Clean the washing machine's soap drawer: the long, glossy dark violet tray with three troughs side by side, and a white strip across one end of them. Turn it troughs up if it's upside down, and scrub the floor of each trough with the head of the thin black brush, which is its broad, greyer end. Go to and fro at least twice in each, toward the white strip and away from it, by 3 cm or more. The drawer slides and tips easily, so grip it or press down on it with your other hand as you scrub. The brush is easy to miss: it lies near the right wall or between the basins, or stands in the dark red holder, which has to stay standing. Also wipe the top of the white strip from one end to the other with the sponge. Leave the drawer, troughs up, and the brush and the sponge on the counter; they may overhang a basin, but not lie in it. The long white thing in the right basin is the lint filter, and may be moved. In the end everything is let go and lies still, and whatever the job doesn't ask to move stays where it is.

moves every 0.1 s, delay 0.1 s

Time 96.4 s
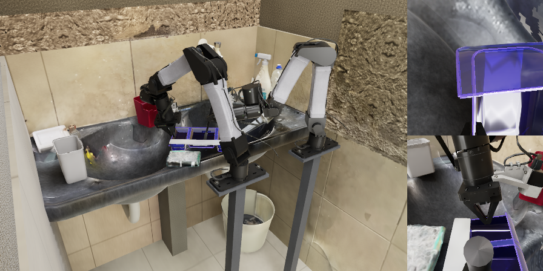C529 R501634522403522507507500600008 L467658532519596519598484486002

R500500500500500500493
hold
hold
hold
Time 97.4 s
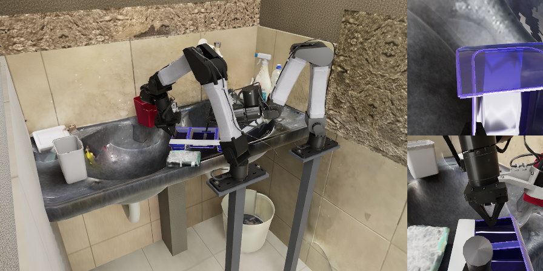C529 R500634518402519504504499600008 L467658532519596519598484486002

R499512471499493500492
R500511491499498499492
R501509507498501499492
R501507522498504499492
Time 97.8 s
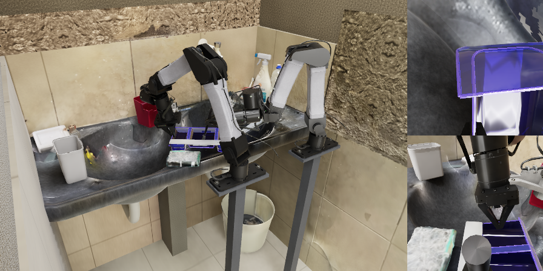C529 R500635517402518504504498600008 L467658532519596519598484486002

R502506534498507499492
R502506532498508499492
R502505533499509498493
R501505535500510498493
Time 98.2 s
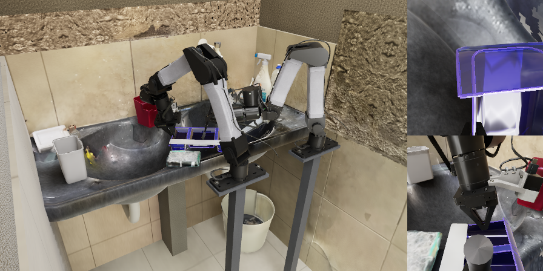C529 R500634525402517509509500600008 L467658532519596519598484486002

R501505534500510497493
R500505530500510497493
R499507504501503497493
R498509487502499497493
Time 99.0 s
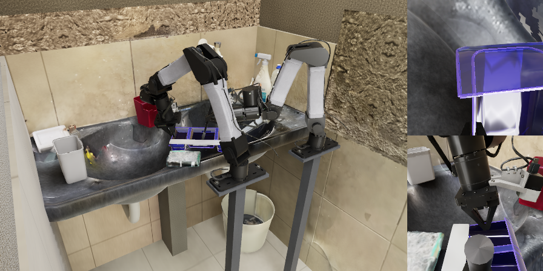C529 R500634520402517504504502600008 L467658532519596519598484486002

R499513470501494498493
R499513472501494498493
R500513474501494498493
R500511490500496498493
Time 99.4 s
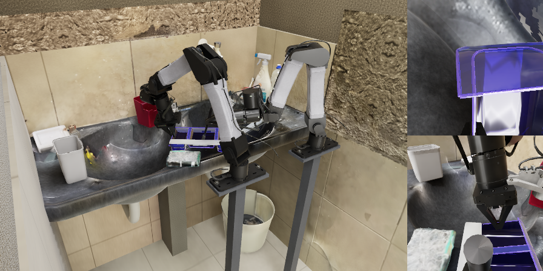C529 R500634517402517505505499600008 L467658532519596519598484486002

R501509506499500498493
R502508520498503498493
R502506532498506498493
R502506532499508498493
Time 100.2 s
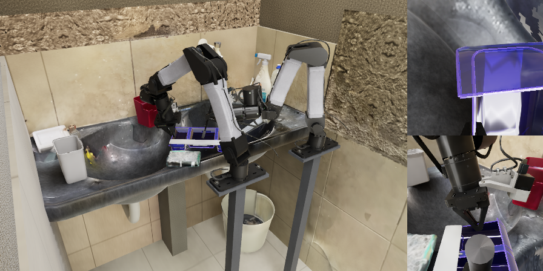C529 R501633530402516512513503599008 L467658532519596519598484486002

R499508505502503496493
R498510486503499496493
R497511471503495496493
R497513460502492496493
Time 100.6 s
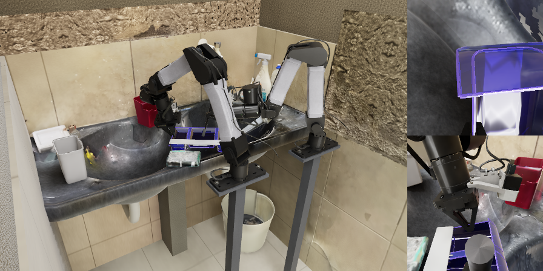C529 R501634529402516512513502599008 L467658532519596519598484486002

R498513464502492497493
R499513467501492497493
R500514468501492498493
R500513471501493498493
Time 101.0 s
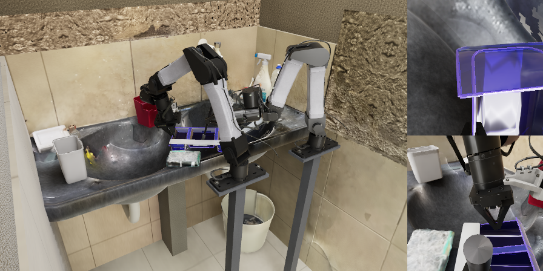C529 R500634518402517504504501600008 L467658532519596519598484486002

R500513474501493498493
R501511490500496498493
R501510506499500498493
R502508520499503498493
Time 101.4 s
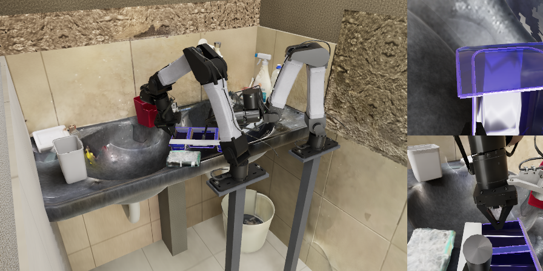C529 R500634517402517505505499600008 L467658532519596519598484486002

R502506532499506498493
R502506532499507498493
R502506535500509498493
R502505537500511497493
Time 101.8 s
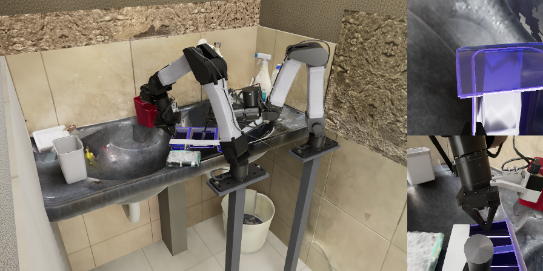C529 R500634525402516508509502600008 L467658532519596519598484486002

R502505535501510497493
R501506530501510496493
R499508505502503496493
R498510486503499496493
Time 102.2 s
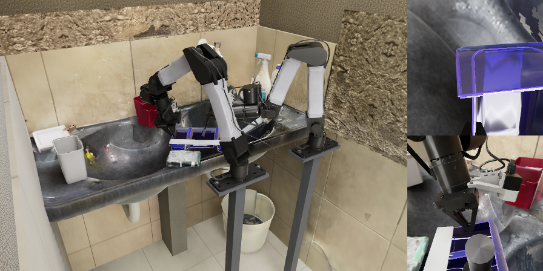C529 R501633531402516512513503599008 L467658532519596519598484486002

R498511471503495497493
R498513460502492497493
R499513464502492497493
R499513469502493497493
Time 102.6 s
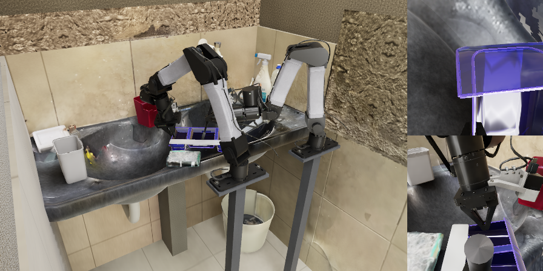C529 R500634521402517505505502600008 L467658532519596519598484486002

R499514469502493498493
R499514472502494498493
R500514474501493498493
R500511491499496498493
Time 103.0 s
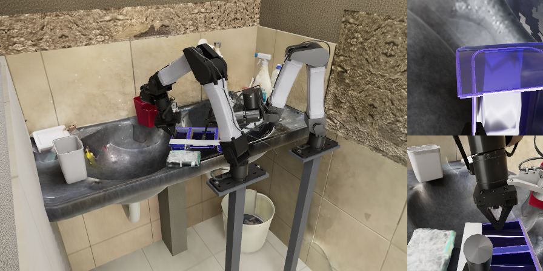C529 R500634517402517505505499600008 L467658532519596519598484486002

R501510507499500498493
R501509510498501498493
R501500511498501498493
R502490513499503497493
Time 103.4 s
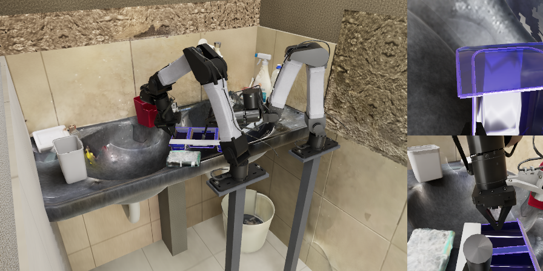C529 R500634518402517504504500600008 L467658532519596519598484486002

R502480513499503497493
R500471512500503499493
R496466508
R495465504
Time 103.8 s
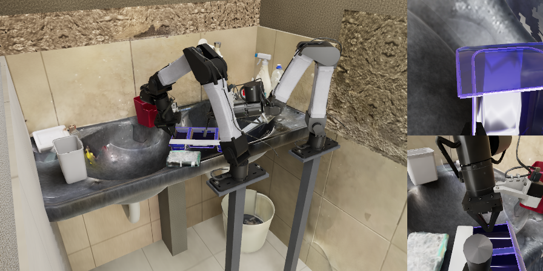C529 R501627522402518507507500600008 L467658532519596519598484486002

R509476501500501497493
R524486499499501496493
R521497499499501496493
R525508499499501494493
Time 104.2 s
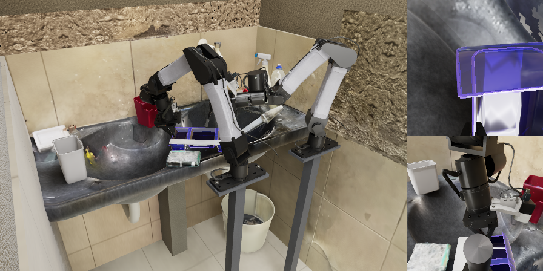C529 R506616521402516507507500600008 L467658532519596519598484486002

R523514499499501493493
R526512499499501493493
R517505500499501496493
R513504501499501497493
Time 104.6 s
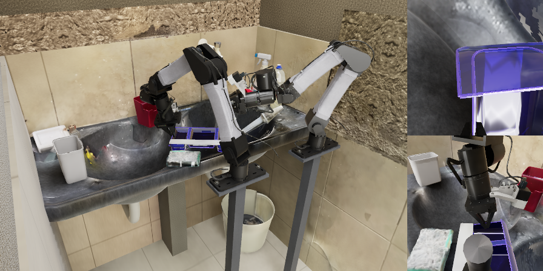C529 R514618521402521507507500600008 L467658532519596519598484486002

R512508501499501496493
R513508501499501496493
R512505500
R510504500
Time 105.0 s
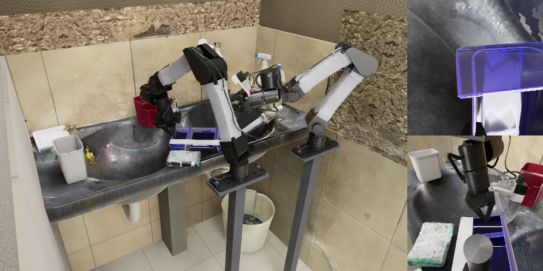C529 R517618520403523507507500600008 L467658532519596519598484486002

R509505500
R509505500500501497493
R508504501
R505504501
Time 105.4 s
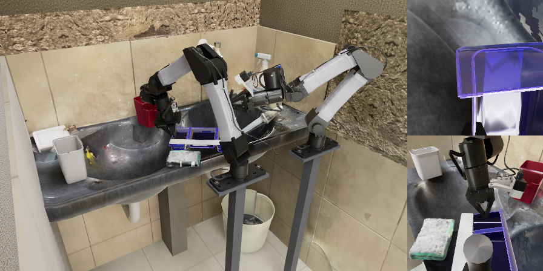C529 R520618520403524507507500600008 L467658532519596519598484486002

R503505501
R501506502
R500504502
R500502502
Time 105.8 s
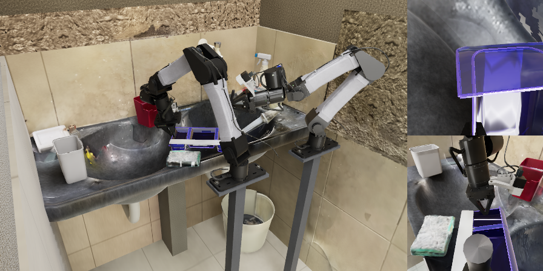C529 R521619520404526507507500600008 L467658532519596519598484486002

R500502502
R500502501
hold
hold
hold
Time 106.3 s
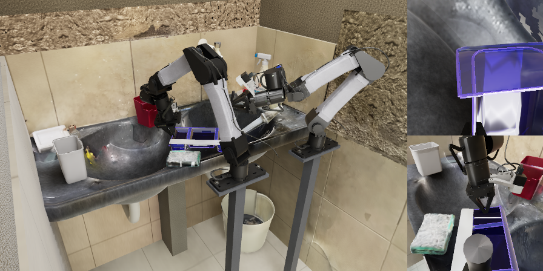C529 R521620520404527507507500600008 L467658532519596519598484486002

R499498501
R499499501
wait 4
R499498500
R499498500
R499498500
hold
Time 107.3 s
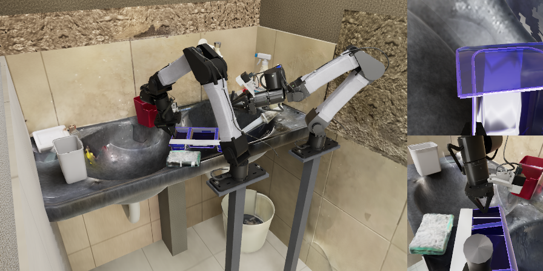C529 R521620520404526507507500600008 L467658532519596519598484486002

R500502500
R500505500
R500507500
R500508499
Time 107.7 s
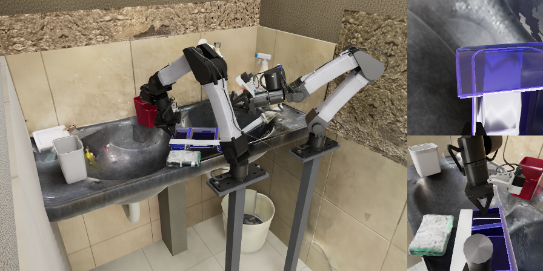C529 R521621520404526507507500600008 L467658532519596519598484486002

R500507499
R500506499
R500507500
R500506500
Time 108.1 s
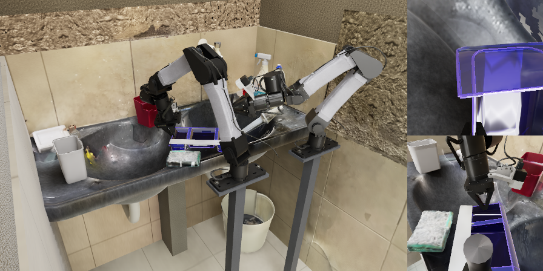C529 R521624520404527507507500600008 L467658532519596519598484486002

R500505500
R500505500
R500506500
R500506499
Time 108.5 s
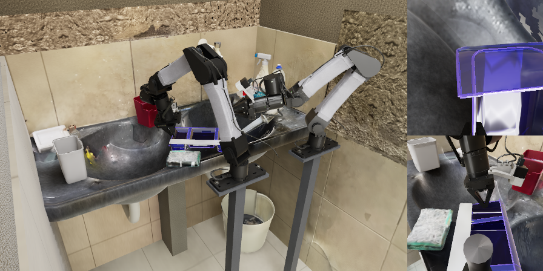C529 R521626520404526507507500600008 L467658532519596519598484486002

R500507499
R499506499
R499505500
R500505500
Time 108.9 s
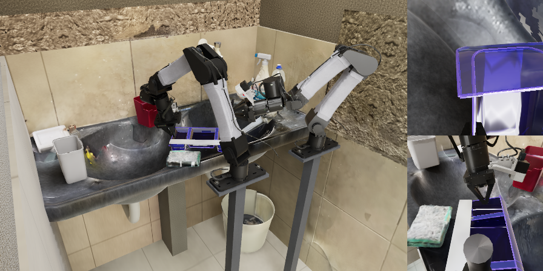C529 R521629520404527507508500600008 L467658532519596519598484486002

R500505500
R500505499
R500506499
R499505499
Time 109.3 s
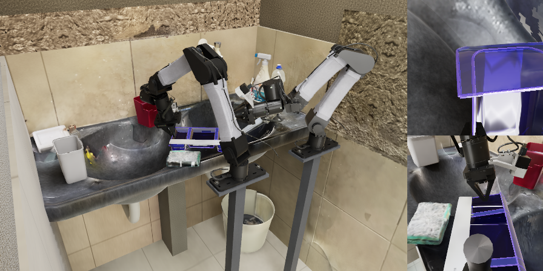C529 R521631520404527507508500600008 L467658532519596519598484486002

R499505500
R500506500
R500505499
R500504499
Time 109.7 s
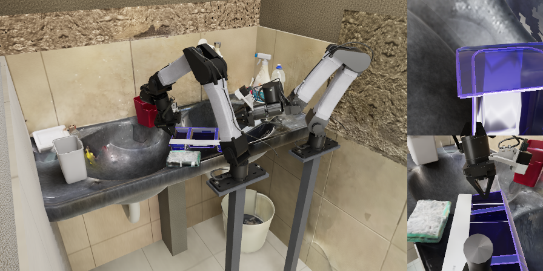C529 R521634520404527508508500600008 L467658532519596519598484486002

R500505499
R500506499
R500507499
R500500500500500500493
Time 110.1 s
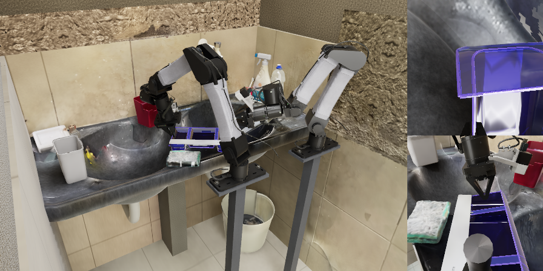C529 R521634521403524508508500600008 L467658532519596519598484486002

R500500500
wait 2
R501506485500495498493
R503511471499490497493
R503512471499490497493
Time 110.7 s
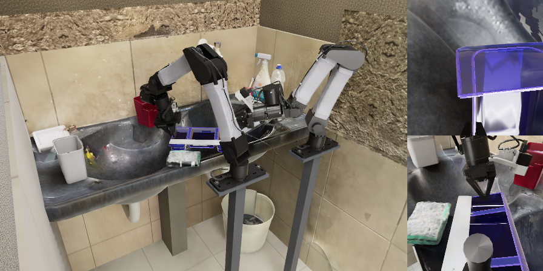C529 R521634518403524505505500600008 L467658532519596519598484486002

R503512471499490497493
R502512471499490497493
R502510490499496497493
R503508507498500497493
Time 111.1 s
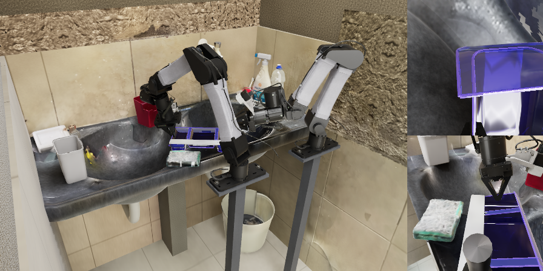C529 R521635514403523503503498600008 L467658532519596519598484485002

R503507522498505497493
R504505534498509496493
R504506531499509496493
R504506532499509495493
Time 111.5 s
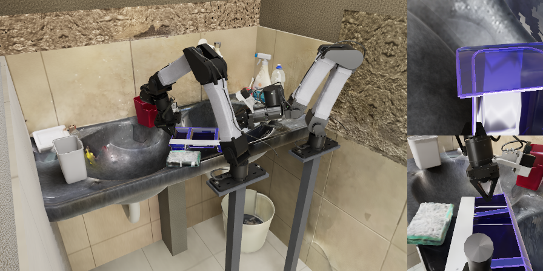C529 R521634522403522510510501599008 L467658532519596519598484485002

R502506533500510495493
R502506531500509495493
R501507524501507495493
R500509500501500495493
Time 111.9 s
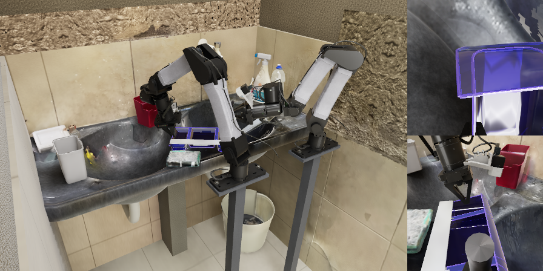C529 R522633529404522516517503598008 L467658532519596519598483487002

R499510482502495495493
R499512467502490495493
R500514456502486495493
R501514465502488495493
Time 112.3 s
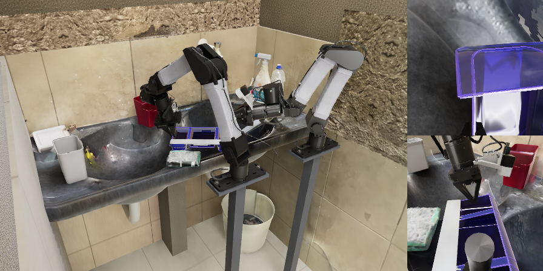C529 R521634522403523509509502600008 L467658532519596519598483487002

R502514468502489495493
R502513466502488496493
R502512469502489496493
R502512472501489496493
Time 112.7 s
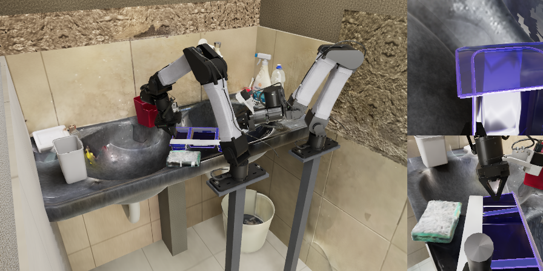C529 R521635514403523503503499600008 L467658532519596519597484484002

R503510492500495496493
R504509509499500496493
R504507524499505496493
R504506536499509496493
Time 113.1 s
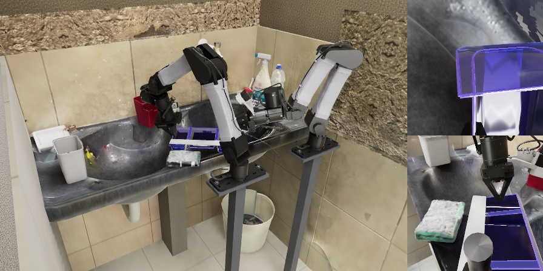C529 R521634516403523504504500600008 L467658532519596519597484483002

R504506531499509496493 L498500500
R504506530500509495493
R503506533500510495493
R502506531501509495493
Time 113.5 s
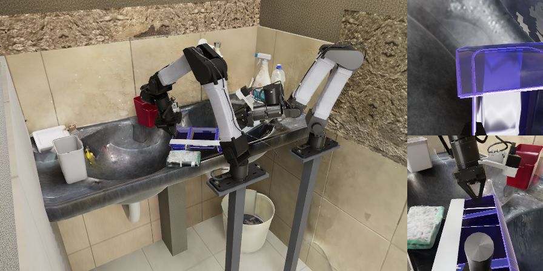C529 R521633526403522514514502599008 L467658532519596519597483484002

R501506524501507495493
R500509500501500494493 L498500501
R499511481502494494493 L498500501
R499513466502489494493 L498500501501502502499
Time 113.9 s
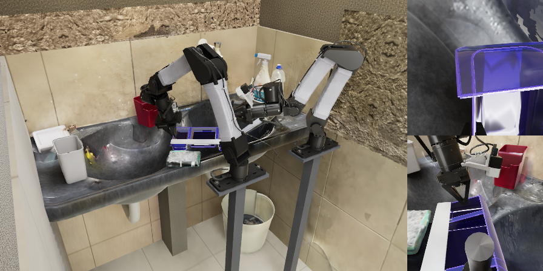C529 R522633529404522516517502598008 L467658532520596519598483487002

R500514456502486495493
R501513464502488495493
R502513467502489496493
R502513466502488496493
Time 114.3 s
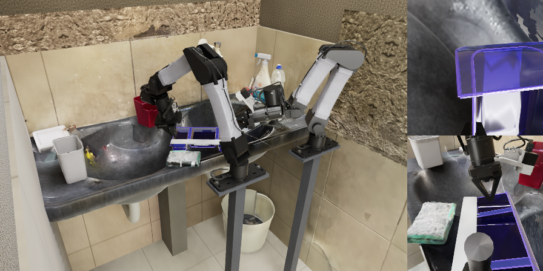C529 R521634517403524503504502600008 L467658532520596519598483487002

R502512470502490497493
R502512471500489497493
R503510490499494496493
R504509508498499496493
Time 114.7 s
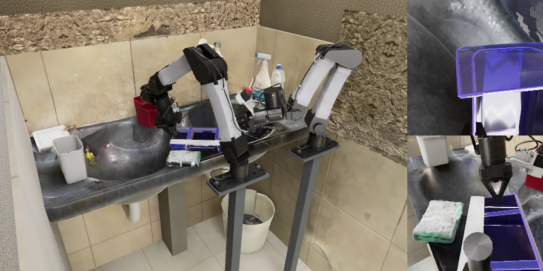C529 R520635514403523504503498600008 L467658532519596519597484484002

R505507523498504496493
R505506534498508496493
R505506529499508495493
R504506528499508495493
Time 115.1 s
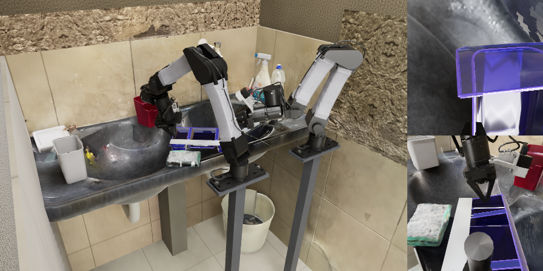C529 R521634523403522510511501599008 L467658532519596519597484484002

R503506531500509495493
R502506530500509495493
R501507524501507495493
R500509501501500494493
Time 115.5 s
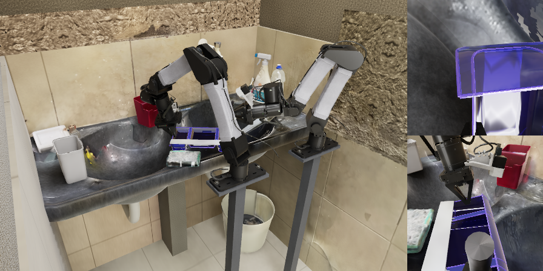C529 R522633529404522515516503599008 L467658532519596519598483486002

R500511484502495494493
R499512469502491495493
R499513457502486495493
R501513464502488495493
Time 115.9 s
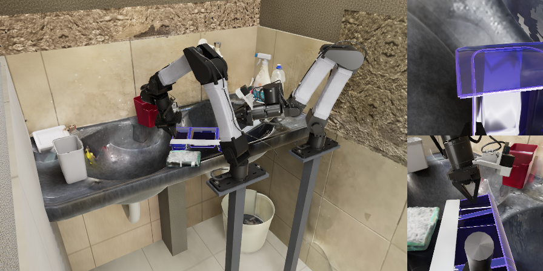C529 R521634522403523508509502600008 L467658532519596519598483486002

R502514467502489495493
R502514466502489496493
R502513470502490496493
R503512472501489497493
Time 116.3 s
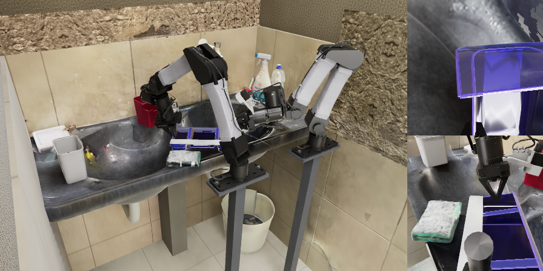C529 R520635515403523504504499600008 L467658532519596519598484485002

R504510491499494496493
R504509508498499496493
R504508512498501496493
R504497514498502496493
